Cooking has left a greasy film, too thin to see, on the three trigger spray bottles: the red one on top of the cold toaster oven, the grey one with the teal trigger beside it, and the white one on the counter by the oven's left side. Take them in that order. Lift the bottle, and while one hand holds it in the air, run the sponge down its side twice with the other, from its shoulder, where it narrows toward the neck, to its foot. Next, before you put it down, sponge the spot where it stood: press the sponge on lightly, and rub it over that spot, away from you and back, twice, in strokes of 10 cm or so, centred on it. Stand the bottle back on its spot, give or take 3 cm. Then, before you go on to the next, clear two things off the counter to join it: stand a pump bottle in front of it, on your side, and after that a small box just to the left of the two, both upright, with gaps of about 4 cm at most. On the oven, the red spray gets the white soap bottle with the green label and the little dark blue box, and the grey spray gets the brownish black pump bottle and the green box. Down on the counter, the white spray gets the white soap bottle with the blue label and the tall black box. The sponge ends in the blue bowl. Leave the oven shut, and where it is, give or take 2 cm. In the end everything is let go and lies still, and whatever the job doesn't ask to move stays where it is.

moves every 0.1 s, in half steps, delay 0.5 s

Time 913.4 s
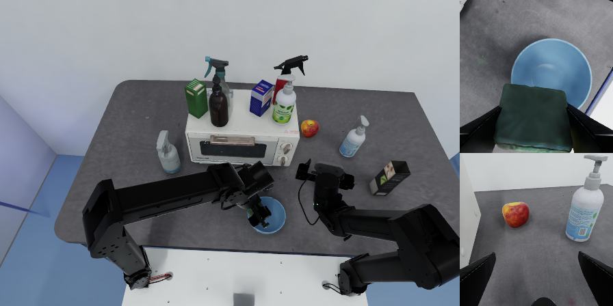C556 R582691369530528591595498469090 L521684329534592518546500411058

R533496523504510500500 L509524500
R536498527504512500500 L505526503
R541496525503512499500 L504530502
R530492517503508499500 L502524501
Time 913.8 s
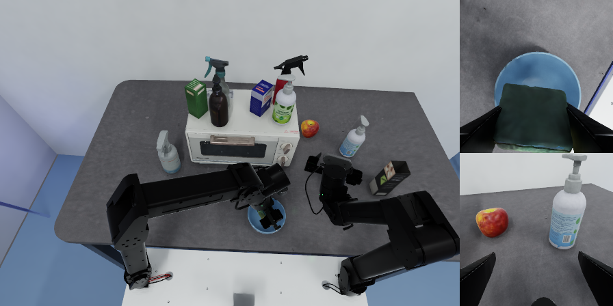C556 R592691375539527588591499459090 L527688328532594514542499409058

R522494513502506501500 L503522504
R519498511502506501500 L501526503
R517500511 L501526503
R514498507502504501500 L501520503
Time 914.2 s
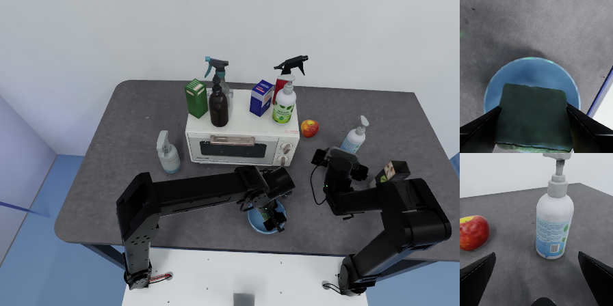C556 R599692380546527585588499453090 L528692328531594513541499409058

R506492505 L501518503
R501492503 L501520503
R499494502 L499524502
R500494500 L499522502
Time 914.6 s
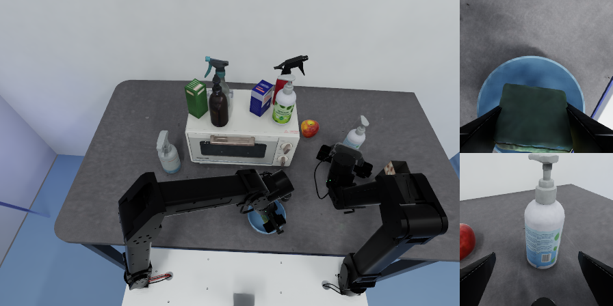C556 R604693382550527582586499449090 L529695328531594513541499409058

R500496500 L500516504
R500496500 L500510504
L498508504
L498508504
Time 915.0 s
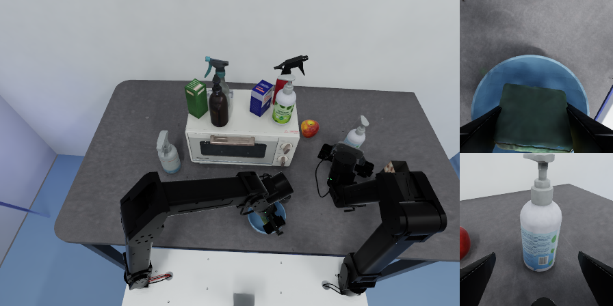C556 R604693382550527582586499448090 L529698328532594513541499409058

L498506504
L498506504
L499506502
L499504502
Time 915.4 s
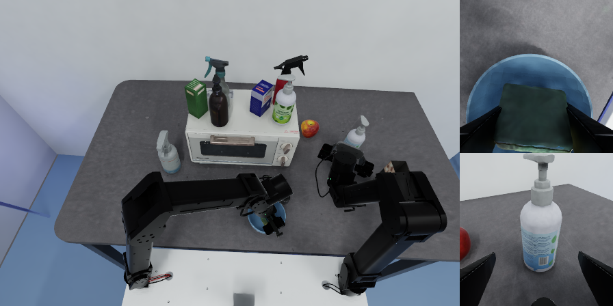C556 R604692383550527582586499448090 L529699328532594513541499409057

hold
hold
hold
R510506516 L500500500501500503523
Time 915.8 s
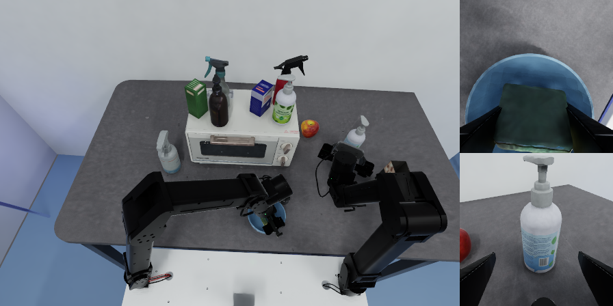C556 R604692383550526582586500448090 L529700328531594513541499409057

R520512532 L500500500499500502523
R529516545 L501498498500500500518
R531516551 L499498497
R531516551
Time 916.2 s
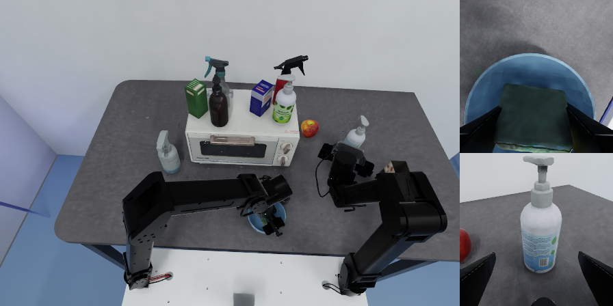C556 R604692383550526582586500448090 L529700328531594514541500409057

R528518552
R522516542 L497488496
R517512533 L493476496
R509506518499498497460 L489462495
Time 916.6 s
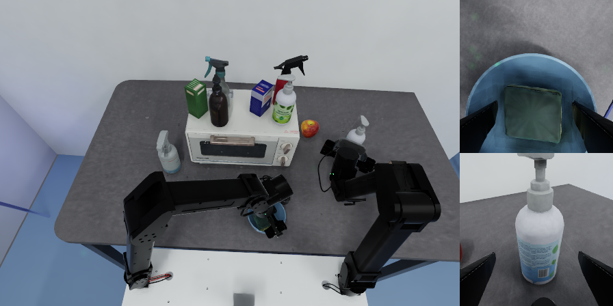C556 R610695391551526582585501447090 L529700328531594514541500409079

R504504506499500497460 L487456494
R498504504499500497460 L481444493
R499504502498500499460 L477434493501502498500
R499504502498500499460 L478440494
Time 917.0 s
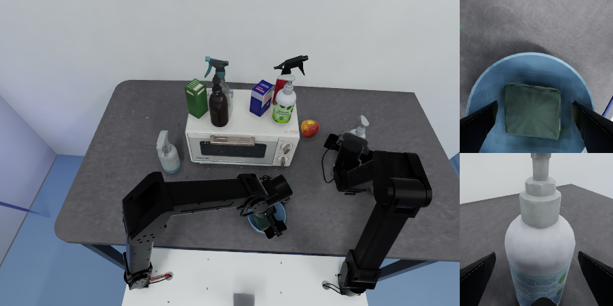C556 R614697398550526582585501448090 L528698328531594514541500409079

R499504502498500499460 L478442500504506491500
L472440506507508486500
L472432511507510481500
R500494500 L473434509508512479500
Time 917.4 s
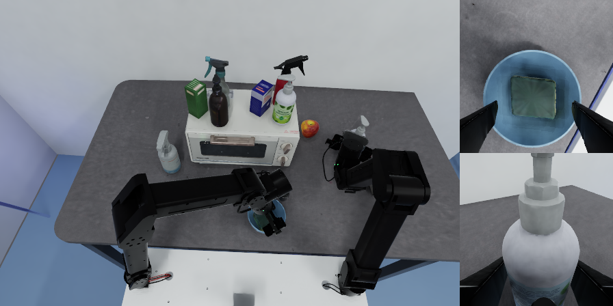C556 R615697399551526582585500448058 L526687327532594514540500408079

R501486498 L471434508508514479500
R501478498 L476432508509514478500
R497468496 L476432508506512478500
R493458496504498500490 L477432506505512480500
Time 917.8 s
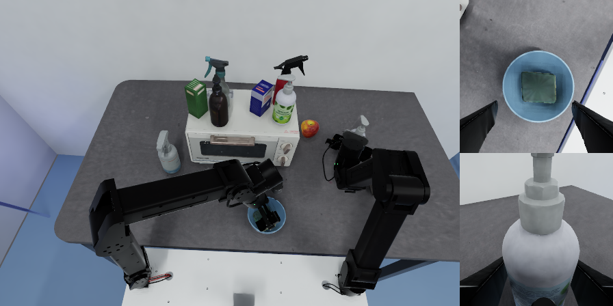C556 R615697399551526582585500447058 L521674328541589517537501407079

R490450497507496499490 L475430506505512480500
R494458499509498500490 L484454501504510487500
R496470503509500500490 L485452499504510487500
R500478504509500500490 L479442501503510484500
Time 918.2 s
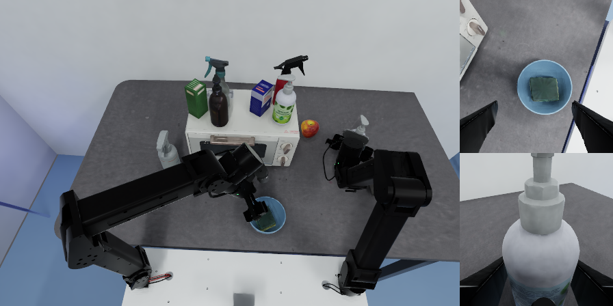C556 R615697398550530581585498448058 L515659330556581518530501405079

R500478504509500500490 L475424506506510478500
R500476504510500498490 L484450501503508486500
R500476504510500498490 L485454499502510487500
R502478505509500500490 L479444501503512484500
